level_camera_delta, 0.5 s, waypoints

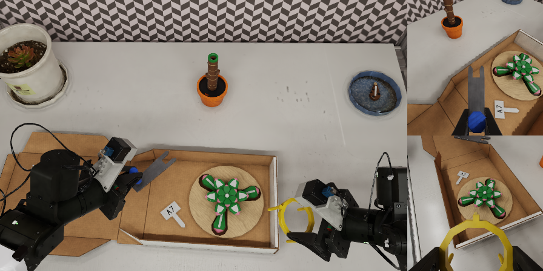R 179 694 186, -72 63 29, 42 5 91, 75. L -140 694 272, 59 56 58, 71 -2 -71, 16. Camera 851, 0 89 46, 100 0 0

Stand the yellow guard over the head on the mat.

R473499534489541490485 L466495588502464499484
